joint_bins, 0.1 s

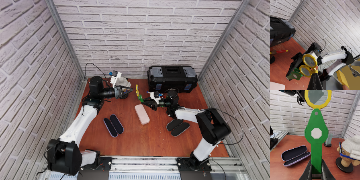R joints 26 101 49 49 -61 -10, 326 11 226, 7 100 -2, 99 -7 12, 16. L joints -9 74 61 6 66 -36, 312 93 365, 23 -97 -5, -69 -20 69, 0. Camera -116 73 900, 62 -1 -78, 1 -100 2

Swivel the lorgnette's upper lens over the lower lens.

128 125 122 144 123 145 0 125 133 123 166 128 109 0
